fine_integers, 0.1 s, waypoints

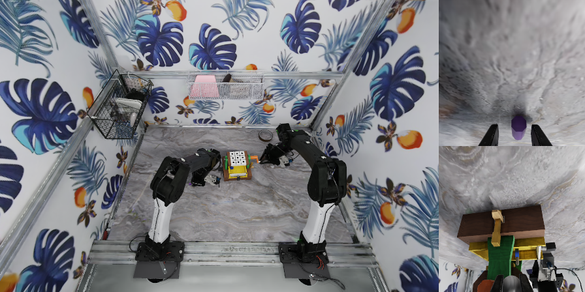R 401 -164 123, 6 54 -84, -99 12 0, 15. L 328 191 21, 2 42 -91, -100 3 -1, 30. Camera -137 54 907, 63 0 -78, 1 -100 0
40119,-16387,12258,-17732,19971,5231,1507,32844,19100,2061,-19526,19985,4148,3006

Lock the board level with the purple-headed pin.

40162,-16337,12185,-17780,19974,5256,0,32507,19581,1540,-19578,20018,4328,3039
